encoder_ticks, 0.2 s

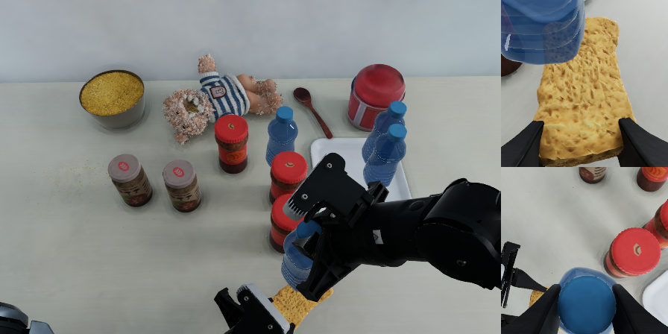R joints 50 68 -55 6 46 -7, 200 -54 251, 36 43 -83, 78 -62 1, 33. L joints -86 101 -24 -46 -41 17, 136 -26 76, 53 -62 -58, -76 -65 0, 44. Camera 12 24 702, 55 0 -84, -1 -100 0
2614,2825,1419,2117,2572,1972,33,1074,3197,1777,1520,1586,2246,44

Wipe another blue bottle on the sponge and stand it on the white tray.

2618,2808,1416,2123,2566,1976,0,1074,3197,1777,1520,1586,2246,0
